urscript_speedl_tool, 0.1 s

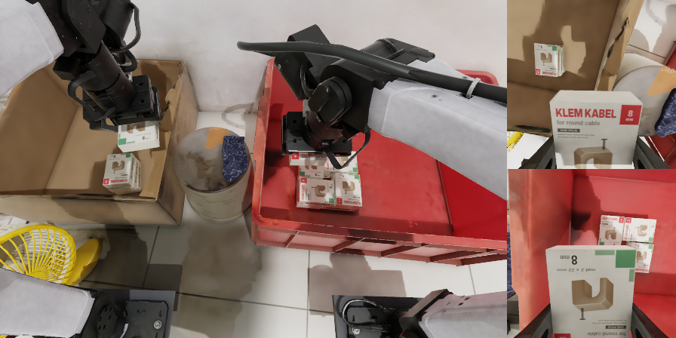R 102 443 256, 1 96 28, 100 -1 -1, 65. L -213 419 289, -3 99 13, 98 0 20, 65. Camera 730, 0 90 43, 100 0 0

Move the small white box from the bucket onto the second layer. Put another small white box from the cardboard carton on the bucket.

speedl(in_tool([-0.040, 0.063, 0.107, -0.04, -0.08, 0.06]), a=5) # right
rq_move(106) # right
speedl(in_tool([-0.028, 0.085, 0.008, -0.03, -0.01, -0.02]), a=5) # left
rq_move(106) # left
